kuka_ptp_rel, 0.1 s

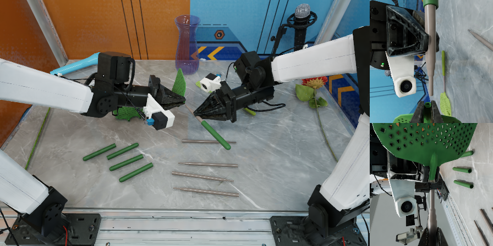R joints 21 100 60 -33 -76 15, 238 -34 154, -30 93 -23, 11 -20 -97, 9. L joints -28 88 40 22 47 102, 288 17 155, 21 -94 -29, -18 25 -95, 8. Camera -157 -1 541, 68 1 -73, 1 -100 0

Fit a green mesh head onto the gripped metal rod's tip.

R: GRIP(0.0)
L: PTP_REL {A1 0.04, A2 -0.08, A3 0.07, A4 -0.11, A5 0.03, A6 0.02}
L: GRIP(3.2)
